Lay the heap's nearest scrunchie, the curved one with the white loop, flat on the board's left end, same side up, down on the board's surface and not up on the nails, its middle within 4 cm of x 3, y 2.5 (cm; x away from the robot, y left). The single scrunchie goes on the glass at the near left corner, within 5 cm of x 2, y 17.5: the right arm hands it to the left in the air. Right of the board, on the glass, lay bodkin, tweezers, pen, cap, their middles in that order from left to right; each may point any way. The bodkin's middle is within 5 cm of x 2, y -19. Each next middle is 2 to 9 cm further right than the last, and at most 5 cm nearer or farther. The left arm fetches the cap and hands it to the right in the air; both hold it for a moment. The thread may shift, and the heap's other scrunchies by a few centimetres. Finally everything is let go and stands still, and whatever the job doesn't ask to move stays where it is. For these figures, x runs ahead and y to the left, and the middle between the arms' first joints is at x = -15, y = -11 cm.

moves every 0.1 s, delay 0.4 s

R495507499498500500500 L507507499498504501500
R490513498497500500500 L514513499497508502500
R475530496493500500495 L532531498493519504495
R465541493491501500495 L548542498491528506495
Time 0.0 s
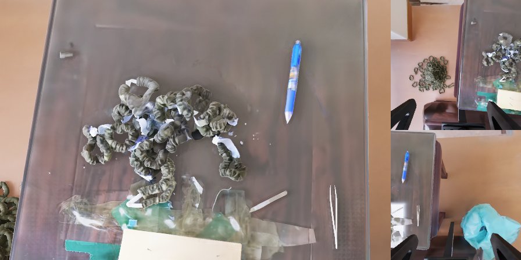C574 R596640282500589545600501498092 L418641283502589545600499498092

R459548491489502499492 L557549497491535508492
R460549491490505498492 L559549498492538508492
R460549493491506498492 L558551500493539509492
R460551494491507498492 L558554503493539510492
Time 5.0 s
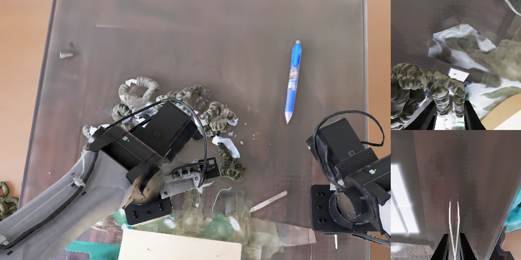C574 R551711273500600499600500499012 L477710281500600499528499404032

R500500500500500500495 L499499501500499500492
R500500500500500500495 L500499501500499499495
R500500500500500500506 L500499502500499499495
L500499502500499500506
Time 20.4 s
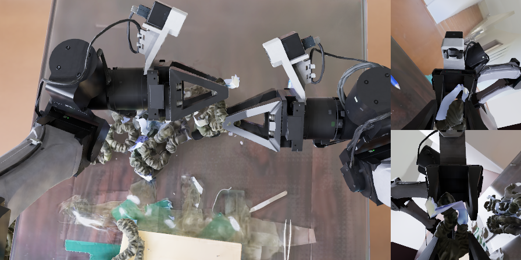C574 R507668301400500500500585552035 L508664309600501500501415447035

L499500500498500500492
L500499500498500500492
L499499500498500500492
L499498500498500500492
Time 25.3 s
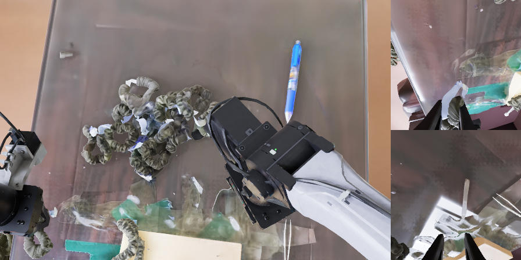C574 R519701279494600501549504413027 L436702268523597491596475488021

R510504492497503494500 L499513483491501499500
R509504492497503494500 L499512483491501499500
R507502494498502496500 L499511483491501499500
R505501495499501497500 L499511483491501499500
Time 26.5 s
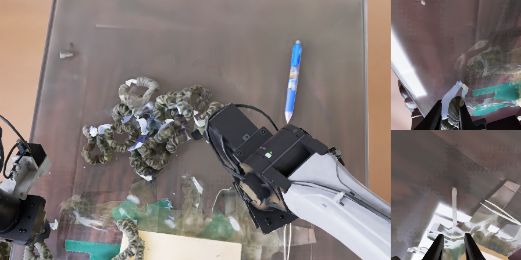C574 R522702277501600499545499411027 L435707265523596485596475487021

L501500492496500500500
L501500493497500500500
L500500494
L500500496
L500500497
hold
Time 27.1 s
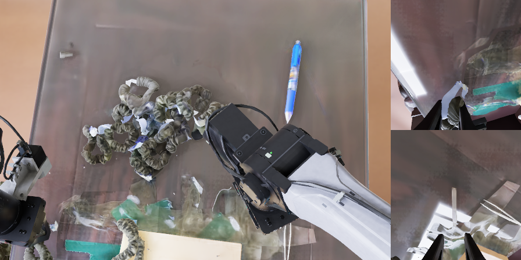C574 R522702277501600499545499411027 L435707264523596483596475487021

hold
hold
L500500502
L500500502
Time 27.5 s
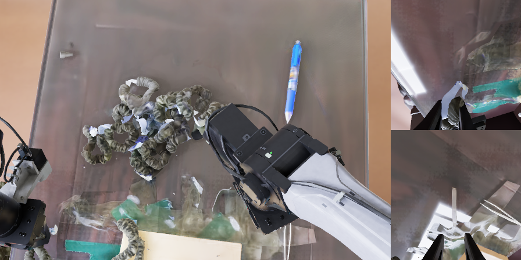C574 R522702277501600499545499411027 L435707263523595481596474487021

L500500503
L500500503
L500499503501500500535
L500499503501500500535
L500499504502500500520
L500498506
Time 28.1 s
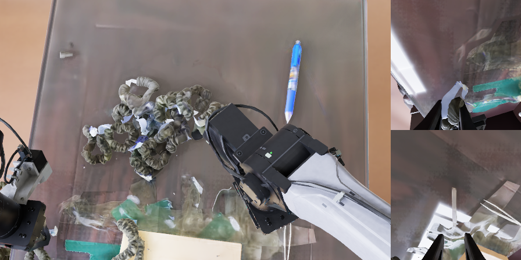C574 R522702277501600499545499411027 L435707262523595481596474488021

L499488507
L497479508
L494455517
L491435526504500500500
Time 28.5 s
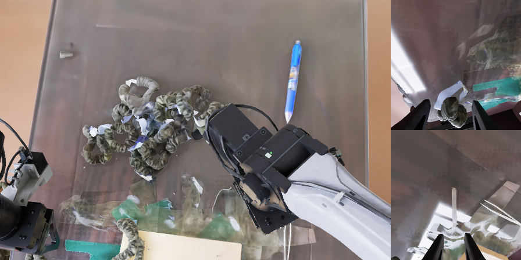C574 R522702277501600499545499411027 L435708261523595479596474488055

L493440546503482507500
L497458555499463513500
L501485564495447515495
L503502573495438516495
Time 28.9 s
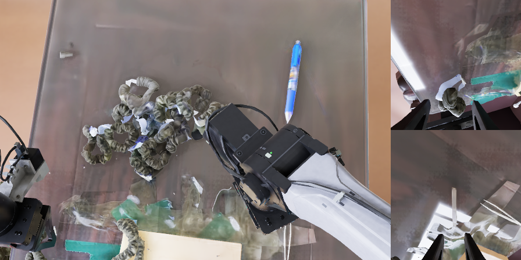C574 R522702277501600499545499411027 L434699266523595480596474489055

R500508500 L505507581499434515492
R500517500 L505505589504431515494
R500522500 L505504595508430513493
R498524502 L505505599511429512495
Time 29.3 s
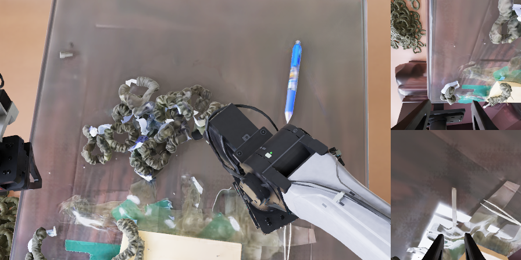C574 R522702277501600499545499411027 L433690285518597486596486526051

R497521504 L504506598513428509494
R497518504 L504506595514428507500
R497511504 L504507579513439504500
R497507503 L503507563511449502500
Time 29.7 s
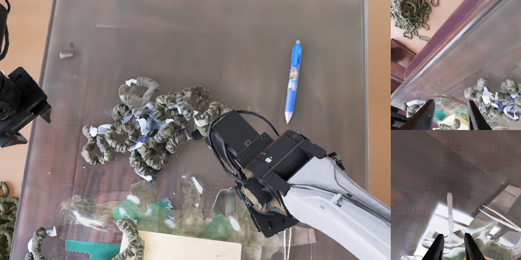C574 R523707276501600499545499411027 L434694311510599494563499578041

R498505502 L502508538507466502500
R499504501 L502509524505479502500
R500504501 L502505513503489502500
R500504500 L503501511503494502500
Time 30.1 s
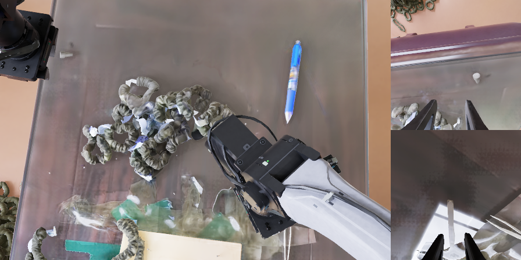C574 R523710277500600500545500411027 L435698336503600508509491599038

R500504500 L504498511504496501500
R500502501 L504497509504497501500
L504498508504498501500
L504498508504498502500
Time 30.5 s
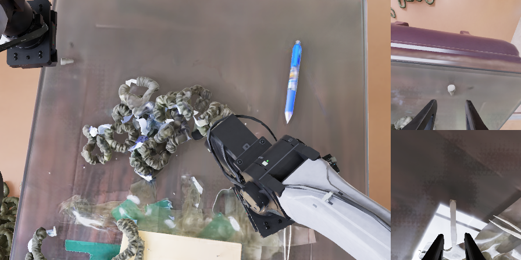C574 R523711277500600500545500411027 L435701340502600509493491599038

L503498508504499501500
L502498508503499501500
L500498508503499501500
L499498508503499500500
